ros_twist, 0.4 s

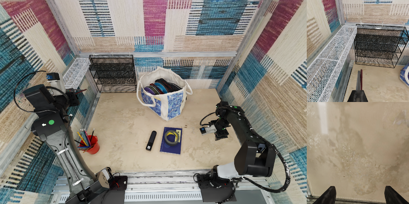R 237 -338 123, 0 -1 -100, 99 13 -1, 67. L 298 423 465, 95 14 -28, 15 -99 2, 6. Camera -134 53 879, 65 -1 -76, -2 -100 0

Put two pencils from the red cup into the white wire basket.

right_twist: {linear: {x: 0.000, y: 0.000, z: 0.000}, angular: {x: 0.00, y: 0.00, z: 0.00}}
right_gripper: {position: 0.068}
left_twist: {linear: {x: -0.059, y: 0.099, z: 0.051}, angular: {x: -0.18, y: -0.42, z: 0.08}}
left_gripper: {position: 0.000}
